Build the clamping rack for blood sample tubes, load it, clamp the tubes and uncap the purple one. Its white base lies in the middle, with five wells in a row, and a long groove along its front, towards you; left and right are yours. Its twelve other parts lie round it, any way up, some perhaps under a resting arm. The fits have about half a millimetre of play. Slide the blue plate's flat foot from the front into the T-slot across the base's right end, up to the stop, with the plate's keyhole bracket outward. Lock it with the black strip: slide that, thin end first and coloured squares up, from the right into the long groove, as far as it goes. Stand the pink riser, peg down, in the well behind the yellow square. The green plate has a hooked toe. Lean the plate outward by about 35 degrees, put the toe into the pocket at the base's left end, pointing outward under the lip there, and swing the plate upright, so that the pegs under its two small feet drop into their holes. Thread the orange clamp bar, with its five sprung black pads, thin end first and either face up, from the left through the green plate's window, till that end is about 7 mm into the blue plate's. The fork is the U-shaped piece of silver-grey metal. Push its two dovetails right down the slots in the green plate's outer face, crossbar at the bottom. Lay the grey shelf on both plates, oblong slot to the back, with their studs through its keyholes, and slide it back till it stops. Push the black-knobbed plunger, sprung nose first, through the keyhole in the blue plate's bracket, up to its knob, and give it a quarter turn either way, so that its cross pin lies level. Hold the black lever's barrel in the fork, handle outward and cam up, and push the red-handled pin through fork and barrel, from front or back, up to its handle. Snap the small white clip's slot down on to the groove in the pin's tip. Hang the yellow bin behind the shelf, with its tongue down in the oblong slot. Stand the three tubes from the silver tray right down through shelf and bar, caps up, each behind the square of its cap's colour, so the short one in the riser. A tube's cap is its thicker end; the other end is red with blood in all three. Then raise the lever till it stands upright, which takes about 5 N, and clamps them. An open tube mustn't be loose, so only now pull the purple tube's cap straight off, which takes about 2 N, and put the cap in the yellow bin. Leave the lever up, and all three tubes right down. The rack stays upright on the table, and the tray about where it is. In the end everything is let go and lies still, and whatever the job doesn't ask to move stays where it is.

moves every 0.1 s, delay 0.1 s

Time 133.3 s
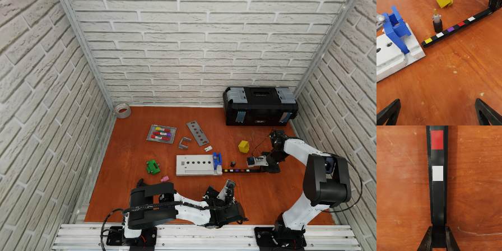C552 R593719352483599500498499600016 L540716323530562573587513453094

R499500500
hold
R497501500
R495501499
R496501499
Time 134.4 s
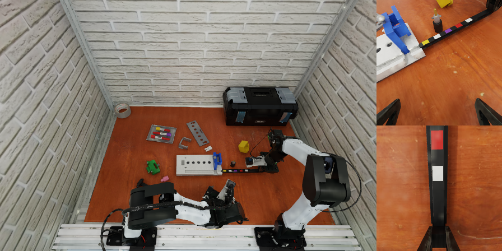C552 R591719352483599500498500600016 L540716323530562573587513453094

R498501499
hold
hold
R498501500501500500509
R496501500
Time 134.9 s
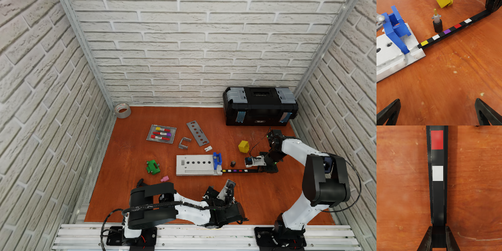C552 R590719352483599500498500600016 L540716323530562573587513453094

R494500500
R492500500
R494500500
R493500500
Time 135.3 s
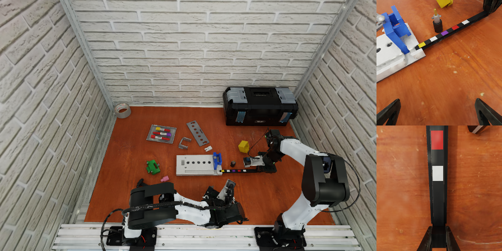C552 R588719352483599500497500600016 L540716323530562573587513453094

R493500500
R494500500
R494500500
R493500500
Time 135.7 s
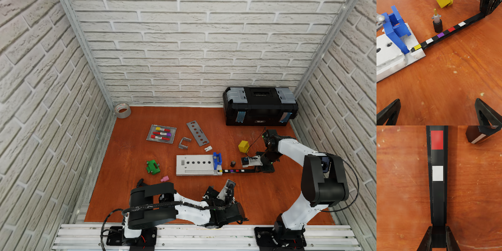C552 R586719352483599499497500600016 L540716323530562573587513453094

R494500500
R493500500
R493500500
R494500500
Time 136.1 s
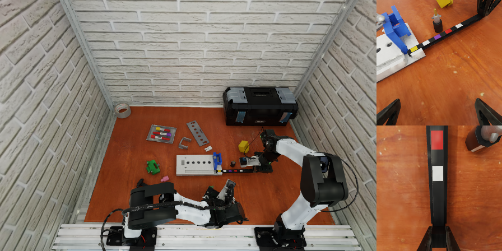C552 R584719352483599499497500600016 L540716323530562573587513453094

R494500500
R494500500
R495500500
R494500500
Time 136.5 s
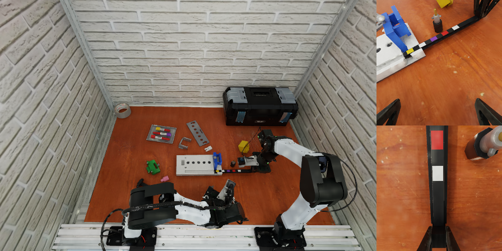C552 R581719352483599499497500600016 L540716323530562573587513453094

R493500500
R494500500
R494500500
R492500501
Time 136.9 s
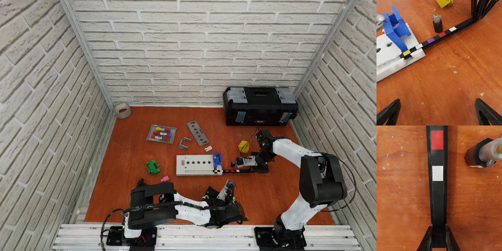C552 R580720352483599499498501600016 L540716323530562573587513453094

R492500501
R500500500500500500500
hold
hold
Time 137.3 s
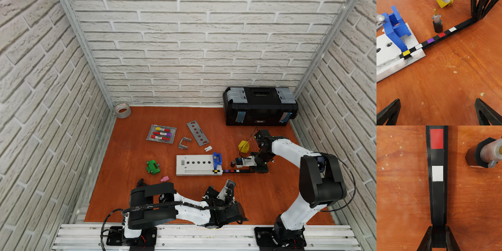C552 R580720352485599499498501600016 L540716323530562573587513453094

hold
R498500500
R496500500
R493499500
R491499500501499500500
R491499500
R488499501
R500500500500500500500
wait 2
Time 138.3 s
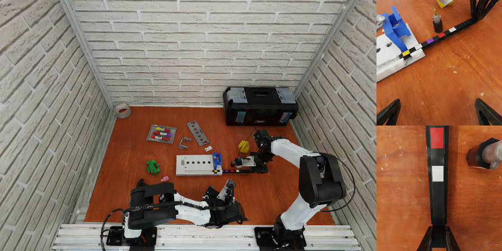C552 R580720352487599499498501600016 L540716323530562573587513453094

hold
R494499503500497500500
R489498505499495500500
R490500505499496502500
R490503503500497504500
R491504500501500504500
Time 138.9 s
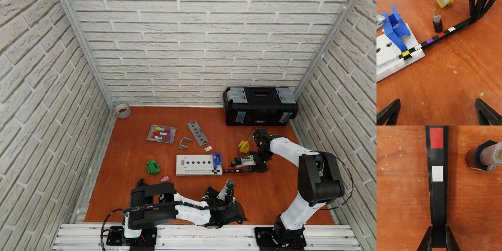C552 R579719352488599498497502600016 L540716323530562573587513453094

R491504498501502505500
R491503496501503504500
R491501495500504503500
R491499495500504501500
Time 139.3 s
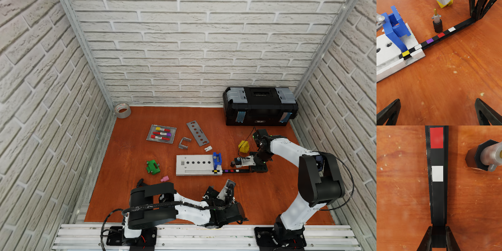C552 R579720352488599498497501600016 L540716323530562573587513453094

R491497495500503499500
R491496497500501498500
R492495500500499497500
R493496503500497499500
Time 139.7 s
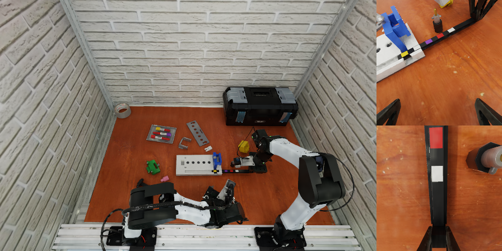C552 R579719351489599498499502600016 L540716323530562573587513453094

R495497506501495500500
R498500505500496501500
R499503505500496503500
R499502502500498503500
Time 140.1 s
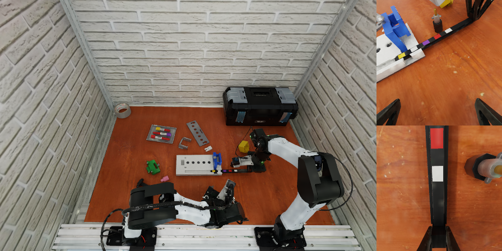C552 R577719352489599498497502600016 L540716323530562573587513453094

R499501500501500502500
R498501500
R499501500
hold
hold
R498501500
R498501500
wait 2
R498501500
R497501500
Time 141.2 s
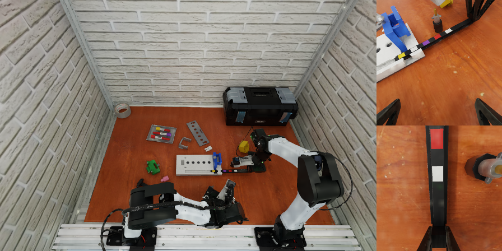C552 R577719352487599498497502600016 L540716323530562573587513453094

R495500500
R492500499500500502500
R491500499
R490500499
R490500499
R491500499
R491500499
R491500499
R491500499
R491500499
R491500499
R492500500
